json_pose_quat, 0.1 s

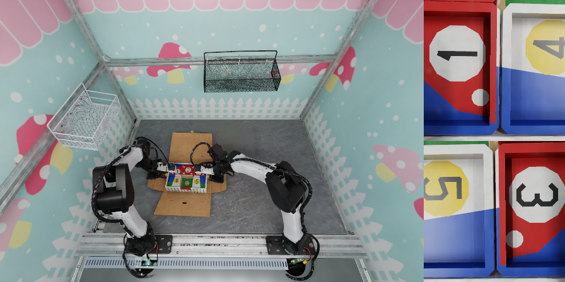R 296 41 37, 3 42 -91, 100 -5 1, 12. L 306 282 39, 0 -39 -92, -100 4 -2, 12. Camera -89 23 881, 59 1 -80, 1 -100 -1
{"right": {"position": [0.296, 0.041, 0.037], "rotation": [0.145, -0.704, -0.676, -0.162], "gripper": 0.012}, "left": {"position": [0.306, 0.282, 0.039], "rotation": [0.138, 0.676, -0.709, 0.144], "gripper": 0.012}}

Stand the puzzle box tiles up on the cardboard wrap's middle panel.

{"right": {"position": [0.295, 0.040, 0.031], "rotation": [0.148, -0.706, -0.675, -0.154], "gripper": 0.000}, "left": {"position": [0.305, 0.279, 0.030], "rotation": [0.152, 0.676, -0.706, 0.145], "gripper": 0.000}}
